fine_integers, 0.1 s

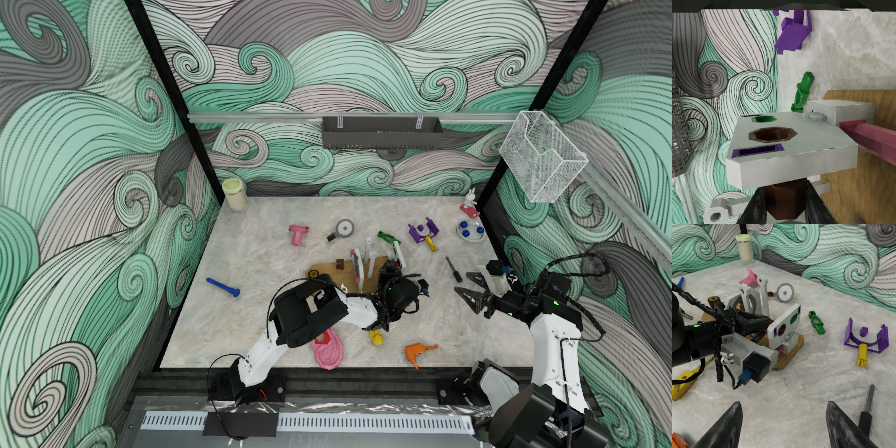R 230 -277 194, 66 66 -36, 71 -71 0, 59. L 344 -100 91, 96 -12 -25, -26 -3 -97, 28. Camera -132 66 861, 65 1 -76, 1 -100 0
22972,-27661,19380,-21093,-8737,-14520,5946,34384,-10000,9068,-13739,14668,-11929,2754

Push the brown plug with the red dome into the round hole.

22973,-27651,19394,-21081,-8737,-14522,6022,34485,-10853,9760,-13866,14518,-12106,0
